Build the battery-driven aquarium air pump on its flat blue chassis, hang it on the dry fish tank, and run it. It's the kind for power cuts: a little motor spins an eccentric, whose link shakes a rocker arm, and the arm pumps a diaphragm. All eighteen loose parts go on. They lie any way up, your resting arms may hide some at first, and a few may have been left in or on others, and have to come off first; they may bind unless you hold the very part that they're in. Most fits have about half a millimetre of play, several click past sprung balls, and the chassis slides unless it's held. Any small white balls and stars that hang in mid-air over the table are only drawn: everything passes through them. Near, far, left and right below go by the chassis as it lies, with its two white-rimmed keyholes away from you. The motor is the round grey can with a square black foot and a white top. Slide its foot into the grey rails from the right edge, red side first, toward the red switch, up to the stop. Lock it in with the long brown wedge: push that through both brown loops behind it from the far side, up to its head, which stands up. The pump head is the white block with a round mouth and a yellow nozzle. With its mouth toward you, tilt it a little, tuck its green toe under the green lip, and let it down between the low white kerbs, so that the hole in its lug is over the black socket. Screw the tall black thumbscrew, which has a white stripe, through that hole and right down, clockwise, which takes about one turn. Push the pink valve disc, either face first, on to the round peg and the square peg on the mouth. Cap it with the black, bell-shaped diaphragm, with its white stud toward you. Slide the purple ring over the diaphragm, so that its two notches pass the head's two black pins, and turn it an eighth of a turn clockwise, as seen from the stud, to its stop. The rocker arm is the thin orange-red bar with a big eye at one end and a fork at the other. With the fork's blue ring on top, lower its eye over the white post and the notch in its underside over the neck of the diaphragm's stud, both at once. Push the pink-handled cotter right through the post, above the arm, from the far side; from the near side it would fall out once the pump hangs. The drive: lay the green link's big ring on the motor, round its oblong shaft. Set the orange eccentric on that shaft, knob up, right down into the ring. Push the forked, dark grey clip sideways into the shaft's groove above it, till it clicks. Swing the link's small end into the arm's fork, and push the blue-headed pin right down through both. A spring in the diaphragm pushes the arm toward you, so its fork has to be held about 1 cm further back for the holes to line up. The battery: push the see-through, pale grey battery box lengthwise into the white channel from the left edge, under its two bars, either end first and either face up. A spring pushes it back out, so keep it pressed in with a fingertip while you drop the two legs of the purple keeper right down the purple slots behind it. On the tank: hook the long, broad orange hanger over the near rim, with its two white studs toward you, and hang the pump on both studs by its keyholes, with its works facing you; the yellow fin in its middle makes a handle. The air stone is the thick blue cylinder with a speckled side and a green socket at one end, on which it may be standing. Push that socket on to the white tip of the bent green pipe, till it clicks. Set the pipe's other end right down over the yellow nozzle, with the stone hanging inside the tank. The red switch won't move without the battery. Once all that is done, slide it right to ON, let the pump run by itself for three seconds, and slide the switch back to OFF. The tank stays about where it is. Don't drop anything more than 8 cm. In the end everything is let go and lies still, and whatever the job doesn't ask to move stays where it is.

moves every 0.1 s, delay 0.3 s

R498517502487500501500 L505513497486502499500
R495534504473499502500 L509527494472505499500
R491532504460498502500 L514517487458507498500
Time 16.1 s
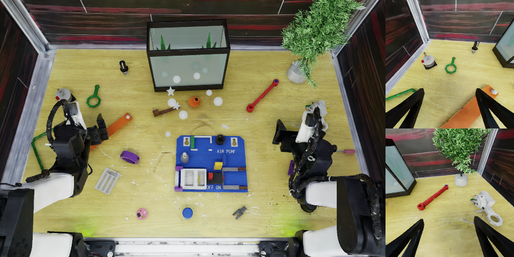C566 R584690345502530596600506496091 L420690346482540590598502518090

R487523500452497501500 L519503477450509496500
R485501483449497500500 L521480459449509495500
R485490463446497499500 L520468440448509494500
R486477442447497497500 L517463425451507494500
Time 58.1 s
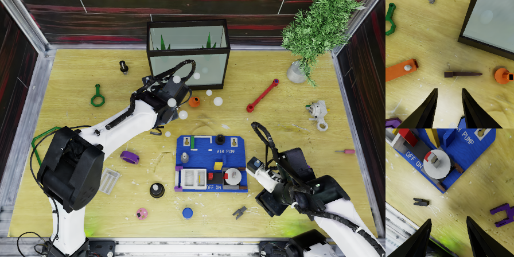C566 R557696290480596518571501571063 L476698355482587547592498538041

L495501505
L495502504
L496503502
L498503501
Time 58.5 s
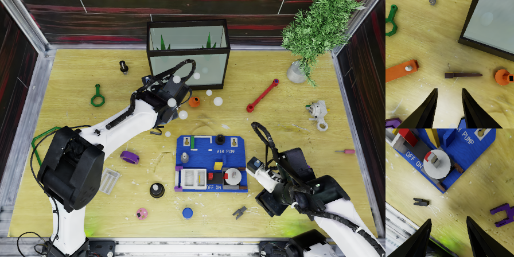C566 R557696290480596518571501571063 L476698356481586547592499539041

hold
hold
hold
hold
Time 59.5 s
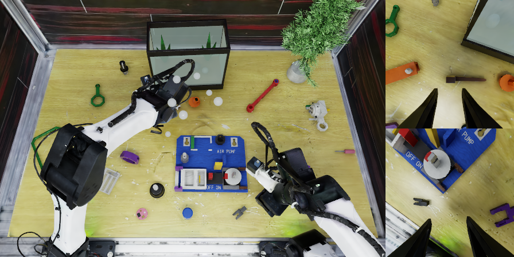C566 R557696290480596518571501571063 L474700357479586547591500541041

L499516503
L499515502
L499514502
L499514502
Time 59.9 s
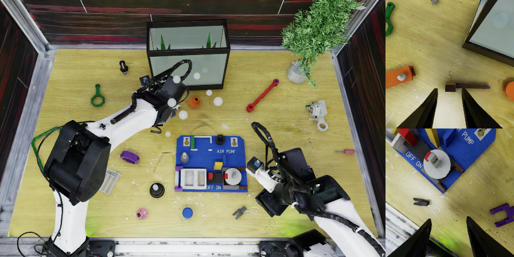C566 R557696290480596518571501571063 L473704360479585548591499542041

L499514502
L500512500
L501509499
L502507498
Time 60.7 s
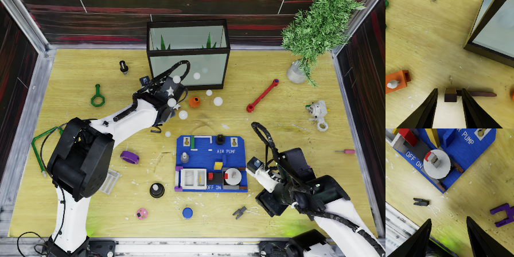C566 R557696290480596518571501571063 L472707362479585548591499542041

L501505498
L502502499
hold
hold
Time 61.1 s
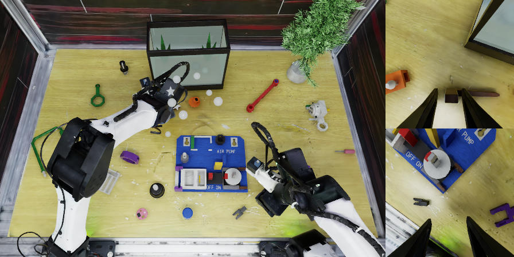C566 R557696290480596518571501571063 L472708361479585548591499541041

hold
hold
hold
L500500500500499500468
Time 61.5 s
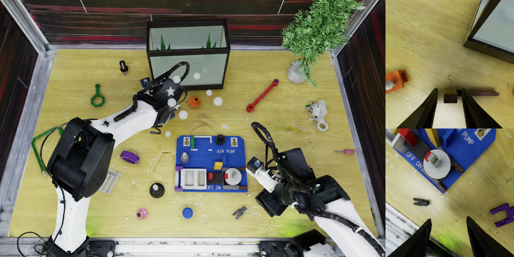C566 R557696290480596518571501571063 L472708361480585548592499540041

L500500500500500500468
L500500500500500500483
L500500500500499500491
L500500500500499500491
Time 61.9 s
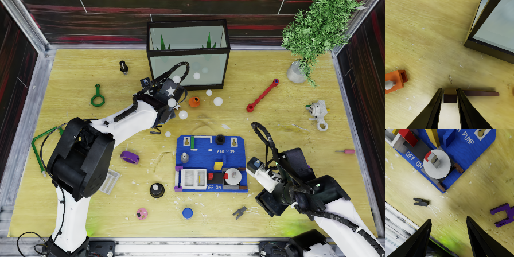C566 R557696290480596518571501571063 L472709361480586548592499540023

L500500500500500500491
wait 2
L499490498
L498481496499500501490
L511472495497510500490
L525463495496520500490
L546460495496535499490
L563458496496546498490
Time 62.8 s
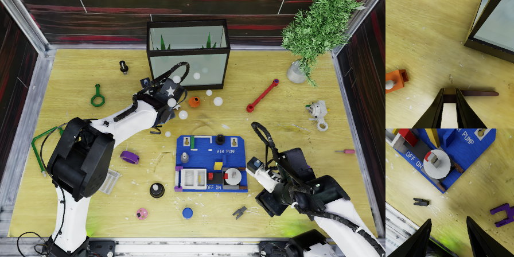C566 R557696290480596518571501571063 L472709361480586547592499540019

L572461493497552498490
L573465491497554498490
L569474487498553499490
L567484483497553501490
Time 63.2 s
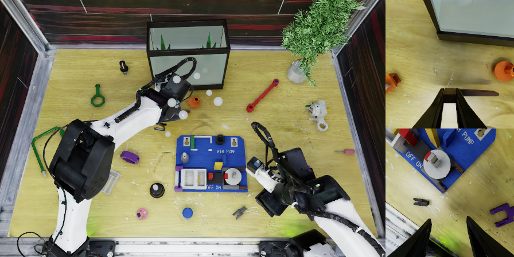C566 R557696290480596518571501571063 L481704360490589544598503518019

L565493478498554501490
L565495475499555501490
L563494471500555499490
L564491471502554497490
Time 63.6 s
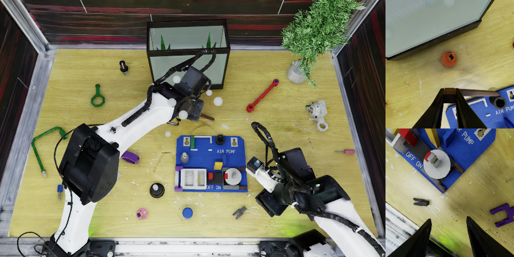C566 R557696290480596518571501571063 L505695358516590541592500462019

L562492468504553495490
L561495466504553494490
L554498467504548494490
L549499469504543494490
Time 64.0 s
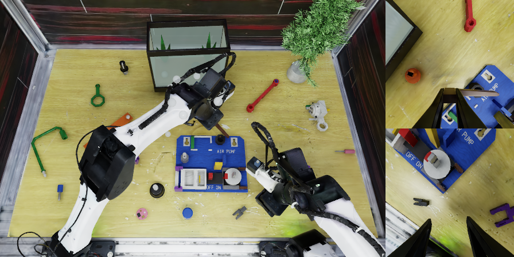C566 R557696290480596518571501571063 L523696351533590527562501422019

L537500473503534494490
L530500477502527494490
L523502482501520495490
L521504486500516495490
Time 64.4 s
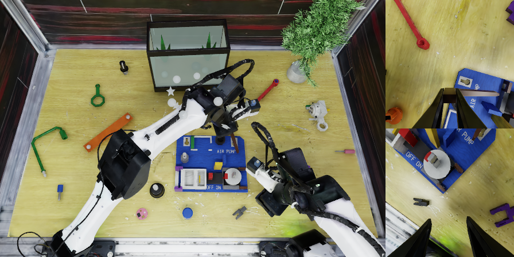C566 R557696290480596518571501571063 L538699343545589512523502403019

L517507488500511496490
L513510489499508496490
L511504491500506496490
L510500494500505495490
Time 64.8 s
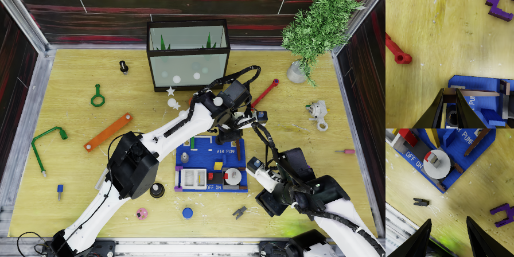C566 R557696290480596518571501571063 L543703339547588505506502400019

L511496495500504495490
L511495496500504495490
L510495495500504496490
L510495495500504496490
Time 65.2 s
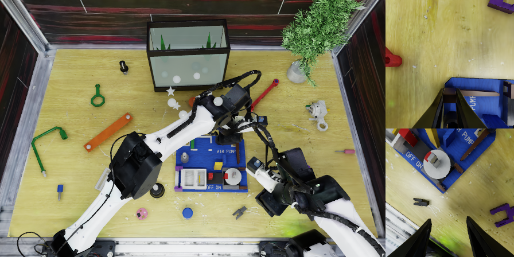C566 R557696290480596518571501571063 L544706338547588503503502400019

L509495496500503496490
L507495497500502497490
L504497499
L501497500
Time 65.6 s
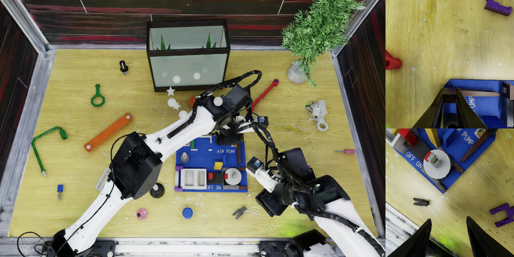C566 R557696290480596518571501571063 L545706337548588502501502400019

L500498501
L500498501
L500498501
L500498501
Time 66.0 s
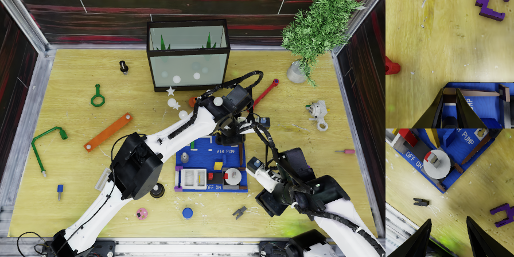C566 R557696290480596518571501571063 L546705336550587501499502400019

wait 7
L498503500
L498504500501500502490
L498505499
L498506497
L498506498
L497506498
L497506496
L497506493
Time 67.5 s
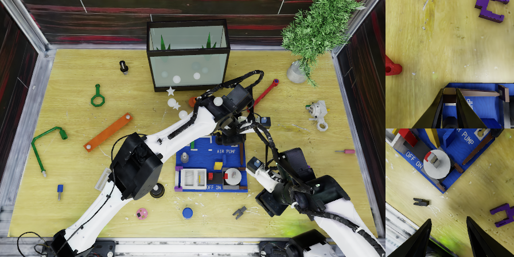C566 R557696290480596518571501571063 L547705336550586501499502400019

L497503493
L498501492
L498501489
L498501489
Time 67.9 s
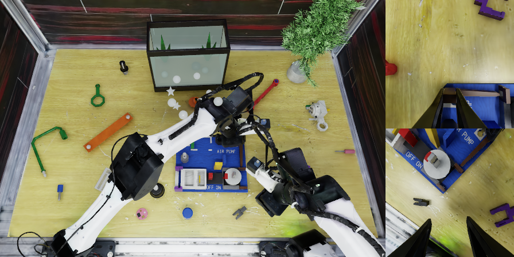C566 R557696290480596518571501571063 L546706336550587501499501400019

L497502487500500503490
L496502487
L495502489
L495502490
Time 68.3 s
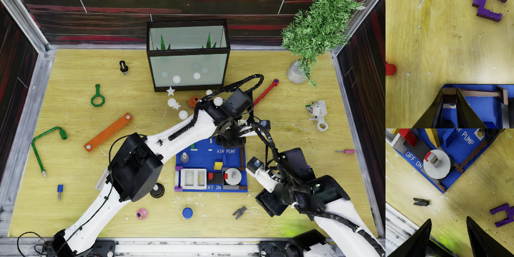C566 R557696290480596518571501571063 L547706334551586501499502400019

L495502490500500503490
L496502490500500503490
L496502492500500503490
L497501497
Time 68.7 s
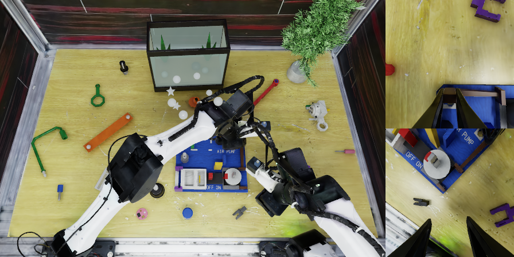C566 R557696290480596518571501571063 L547706333551586501500502400019

L496502499
L497502500
L497501500
L497501501
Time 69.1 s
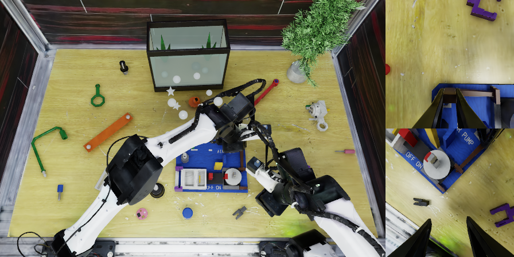C566 R557696290480596518571501571063 L547706331550587501499502400019

L498501501
L498501501
L498501501
L498501501
L498501501
L498501501
L498501501500500501516
R500500501 L498501501500500501516
L499500501500500500512
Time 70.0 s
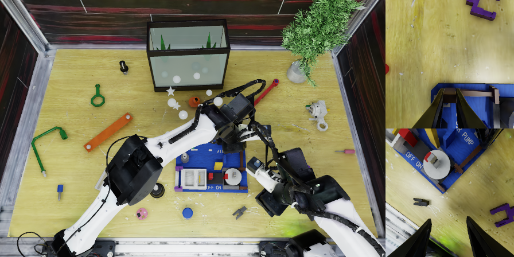C566 R557696290480596518571501571063 L547706331550587501499502400019

hold
hold
hold
L496491500
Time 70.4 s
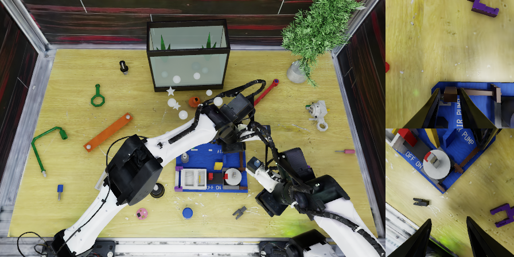C566 R557696290480596518571501571063 L546707331548587502499503400033

L490482500
L485475504500499498500
L482468511501497497500
L473455525509494494489
L464446534516492493489
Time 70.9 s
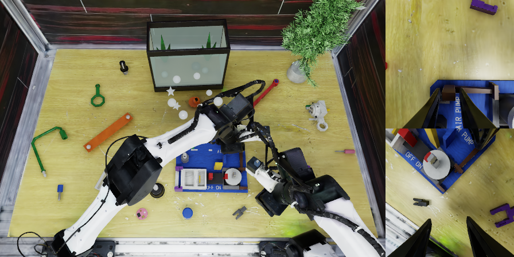C566 R557696290480596518571501571063 L544707330546589501499501400033

L455446517522494495481
L457447503527497496486
L462461479527502498484
L471472468526506498491
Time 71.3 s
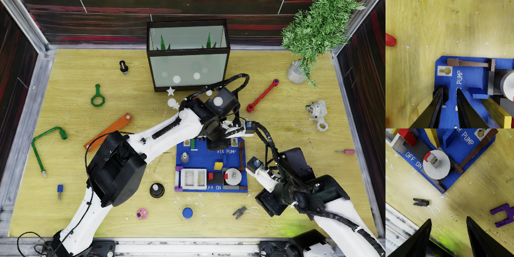C566 R557696290480596518571501571063 L533703332543590502504501400023

L480486460522509499500
L486495457519510499500
L499497464515510497500
L508497470512510495500
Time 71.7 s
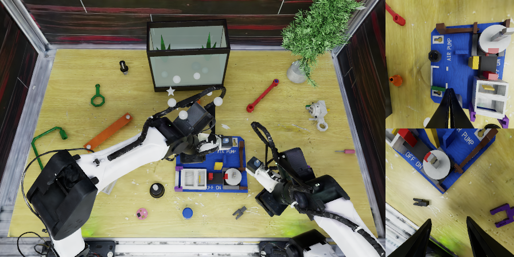C566 R557696290480596518571501571063 L511695320537591519501520402000

L517497488510507493500
L520500499508504492500
L517504506506501492500
L513509507504500494500
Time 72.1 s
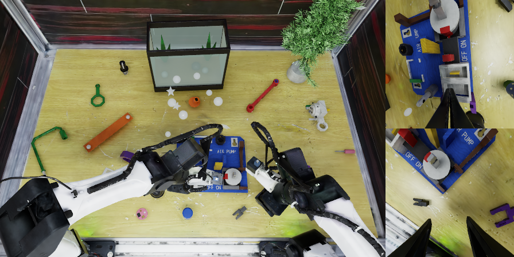C566 R557696290480596518571501571063 L505699302534592522486527405000

L505513502501500498500
L500515498499500501500
L496517496497500503500
L491522493496499506500
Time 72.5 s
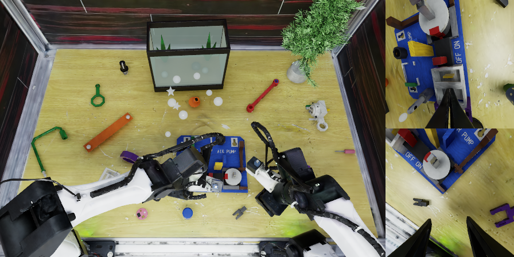C566 R557696290480596518571501571063 L505702301536591523484530406000

L488527490495500507500
L484531488494500509500
L484531488494500509500
L484530488494499509500
R496496508501493499492 L485530488494500509500
R493491516501485498492 L484530488494500509500
R488487533501474496482 L484530488494500509500
R484486544501466496486 L484530488494500509500
R481492551501462496481 L484530488494499509500
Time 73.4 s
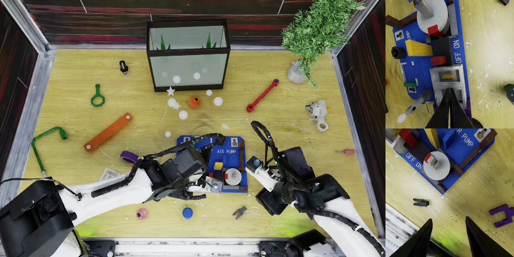C566 R557695291480596518569501572058 L505703301535591523484530406000

R481498553501461497488 L484530488494499509500
R481505552501462498490 L484530488494500509500
R483511550500464499500 L485530488494500509500
R486517541499469500500 L485530488494500509500
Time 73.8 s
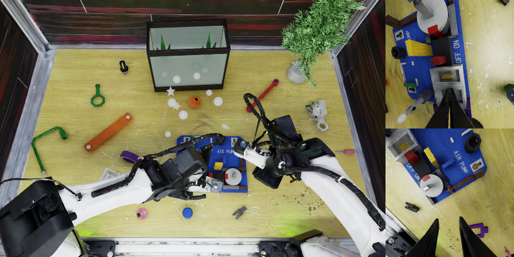C566 R552691307481598511546499589034 L505703301535591523484530406000

R489518534498473500500 L484530488494500509500
R492516523498480501500 L485530488494500509500
R493514515497485501500 L485530488494500509500
R496509503497490501500 L484530488494499509500
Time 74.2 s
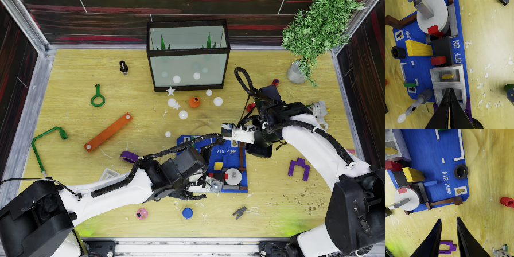C566 R547694326480598506517497599027 L505703301535591523484530406000

R497506497497494501500 L484530488494499509500
R498504492496496501500 L485530488494500509500
R498504492496497501500 L485530488494500509500
R498504492496498501500 L485530488494500509500
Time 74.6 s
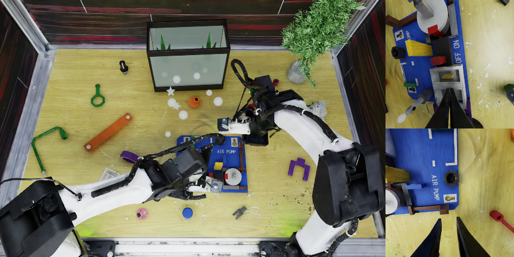C566 R546698333480598505504496600027 L505703301535591523484530406000

R499504492496498501500 L484530488493500509500
R499504492496498501500 L485530488494500509500
R500504493496499500500 L485530488494500509500
R500503495 L485530488494499509500
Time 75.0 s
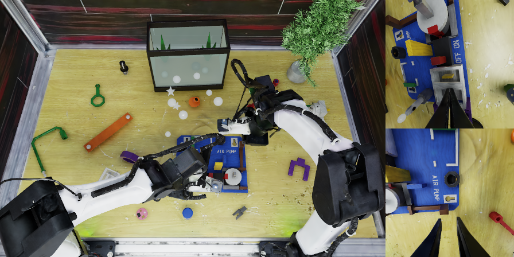C566 R545698333480598504502496600027 L505703301535591523484530406000

R501501497 L485530488494499509500
L485530488494500509500
L485530488494500509500
L485530488494500509500
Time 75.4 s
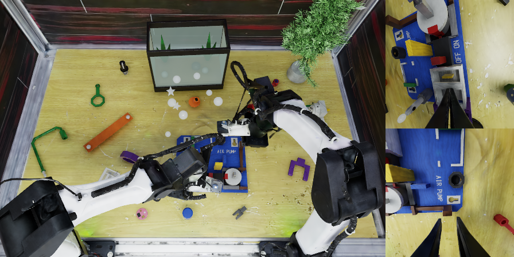C566 R545699332479598501501499600027 L505703301535591523484530406000

L485530488494500509500
L485530488494500509500
L489521493496499506500
L493512497497499504500
L495506499499499502500
L498500501500499500500
L499491500
L499482500
L511478505502500495500
L528471515507500488500
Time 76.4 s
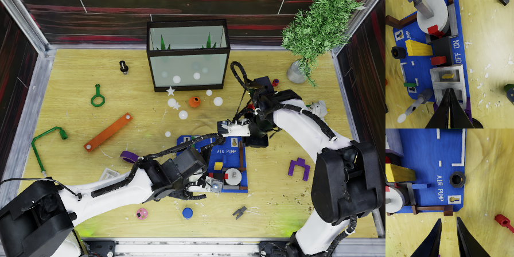C566 R545699331479598500501500600027 L505703301535591523484530406000

L529481516507499487500
L525493514506499489500
L518503509504500492500
L512511505502500495500
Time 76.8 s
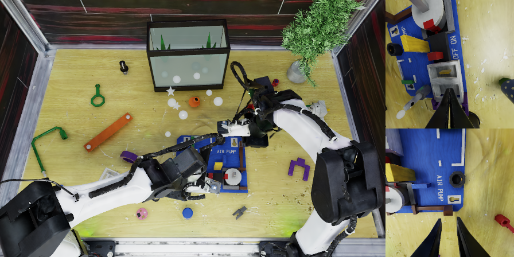C566 R545699331479598500501500600027 L504702300533592522484528405000

L503516499499500499500
L498516496498499502500
L494521493496499504500
L489526490495500506500
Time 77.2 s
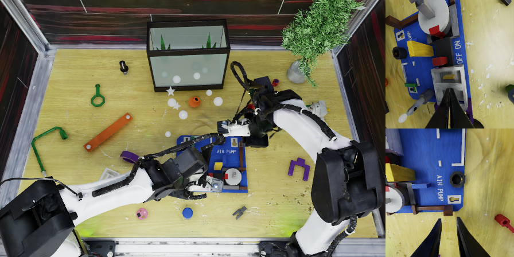C566 R545699331479598500501500600027 L506703301535591523485530406000

L486530488493500508500
L483534486492500510500
L483534486492499510500
L483533486492499510500
L484533487493500509500
L484533487493500509500
L484533487493500509500
L483533486492499510500
L483534486492499510500
L483533486492500510500
L484533487493500509500
R499505500 L484533487493500509500
R498510499 L484533487493499509500
R498516499 L483533486492499510500
R498521497 L483534486492500510500
R499525494498499499500 L483533486492500510500
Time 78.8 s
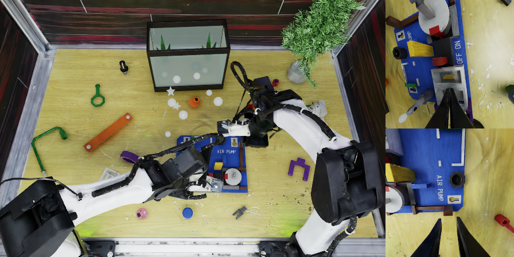C566 R545699332479598501501500600027 L506703301536590524485530406000

R500526494497500498500 L484533487493500509500
R500521494497500498500 L484533487493499509500
R500516495497500498500 L484533487493499509500
R500514487497500499500 L483533486492500510500
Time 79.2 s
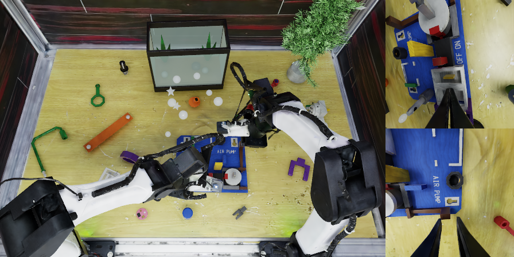C566 R545701333478598503501498600027 L506703301536590524485530406000

R500514479497500499500 L483534486492500510500
R499514472497500499500 L483533486492500510500
R499514466496500499500 L484533487493499509500
R499515459493499498500 L484533487493499509500
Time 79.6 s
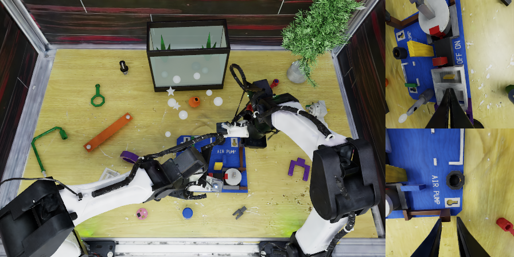C566 R545703333478598503501497600027 L506703301536590524485530406000

R498512461494499498500 L484533487493500509500
R498503476 L483533486492500510500
R497498483 L483534486492500510500
R498499485 L483533486492499510500
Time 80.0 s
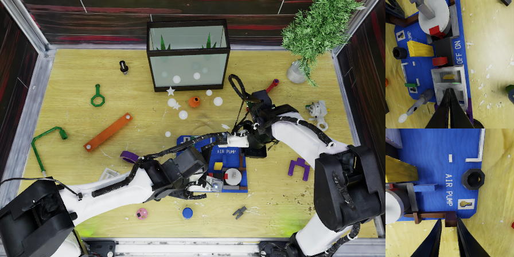C566 R545706325479598500501500600027 L506703301536590524485530406000

R498502482 L484533487493499509500
R499502483 L484533487493500509500
R499502484 L484533487493500509500
R499502486 L483533486492500510500
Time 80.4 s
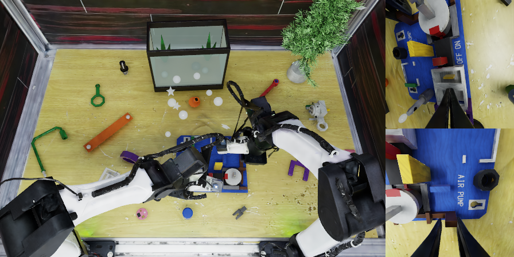C566 R545706321479598500501500600027 L506703301536590524485530406000

R499502485 L483534486492499510500
R498502485 L483533486492499510500
R499502488 L484533487493500509500
R499502491 L484533487493500509500
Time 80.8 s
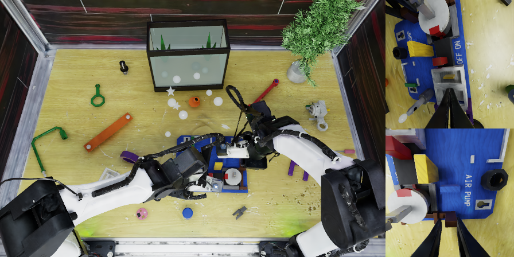C566 R545706317479598500501500600027 L506703301536590524485530406000

R500503493 L484533487493500509500
R500503493 L483533486492499510500
R500503493 L483534486492499510500
R499502494 L483533486492500510500
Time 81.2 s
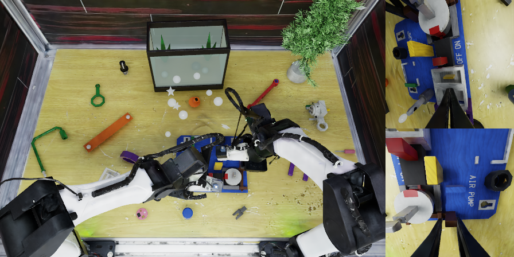C566 R544705315479598500501500600027 L506703301536590524485530406000

R499501497 L484533487493500509500
L484533487493500509500
L484533487493499509500
L483533486492499510500
